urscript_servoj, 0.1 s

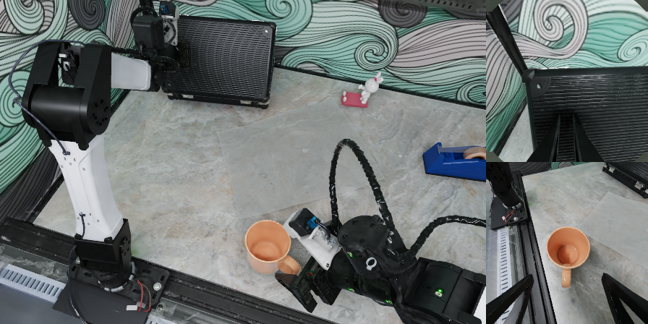R joints 69 56 28 -15 -2 0, 102 -31 119, 26 69 -67, 94 -35 0, 96. L joints 10 110 67 24 5 2, 553 384 169, 94 8 -33, 8 -100 1, 20. Camera -133 -1 703, 56 18 -81, 30 -95 0
servoj([1.2007, 0.9743, 0.4910, -0.2686, -0.0344, -0.0017]) # right
rq_move(0) # right
servoj([0.1719, 1.9272, 1.1714, 0.4145, 0.0818, 0.0264]) # left
rq_move(202) # left

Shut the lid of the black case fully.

servoj([0.1679, 2.1360, 1.4512, 0.2685, 0.0251, 0.0166]) # left
rq_move(203) # left
